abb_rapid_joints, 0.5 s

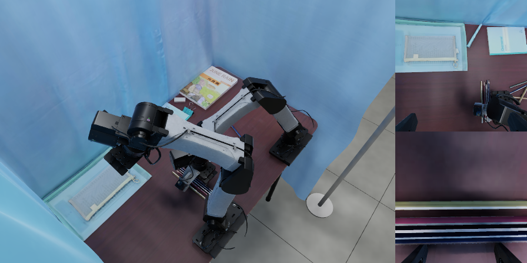R joints 65 123 87 -54 1 -26, 173 132 14, 2 1 -100, 100 0 2, 74. L joints 35 80 106 -93 23 28, 250 322 336, 51 -12 -85, 0 -99 14, 94. Camera -185 528 1005, 41 -44 -80, -75 -66 -1
T_ROB_R: MoveAbsJ [64.9,122.9,87.4,-53.9,0.7,-25.6], vmax, fine, tool0;
T_ROB_R: g_MoveTo 74.1;
T_ROB_L: MoveAbsJ [34.8,80.4,105.7,-93.4,23.0,28.0], vmax, fine, tool0;
T_ROB_L: g_MoveTo 94.5;

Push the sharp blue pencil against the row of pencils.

T_ROB_R: MoveAbsJ [66.1,126.3,93.0,-57.2,-0.3,-24.0], vmax, fine, tool0;
T_ROB_R: g_MoveTo 74.9;
T_ROB_L: g_MoveTo 94.6;
